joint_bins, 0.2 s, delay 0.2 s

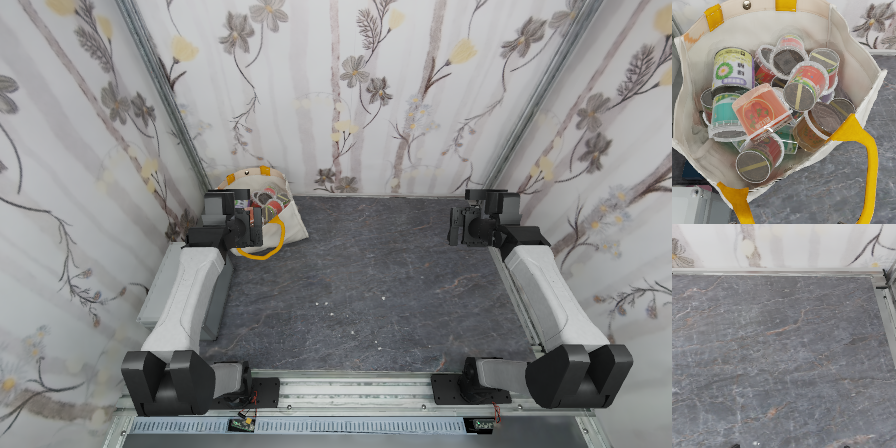R joints -1 73 71 -40 0 0, 341 -310 233, 74 -2 -67, -2 -100 1, 74. L joints 0 73 71 -40 0 0, 343 306 232, 75 1 -66, 1 -100 0, 74. Camera -147 72 882, 64 -3 -77, -2 -100 2

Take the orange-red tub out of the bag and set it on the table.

128 128 128 128 128 128 255 122 141 143 127 109 114 255
